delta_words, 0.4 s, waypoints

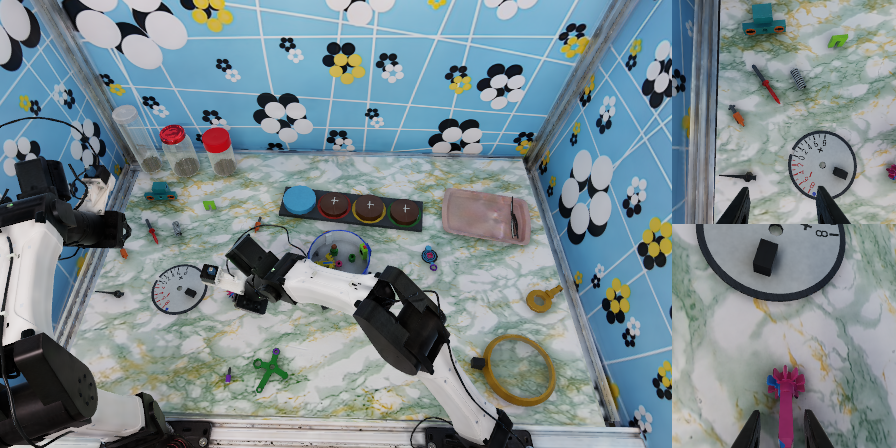R -205 859 394, -52 83 21, 17 -15 97, 28. L -428 681 444, 1 87 50, 100 0 -2, 42. Camera 884, 1 83 56, 100 -1 0

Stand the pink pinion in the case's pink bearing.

R left 8 up 11 away 2 tipaway 1 tipleft 2 open 1 L right 0 tipaway 0 open 1
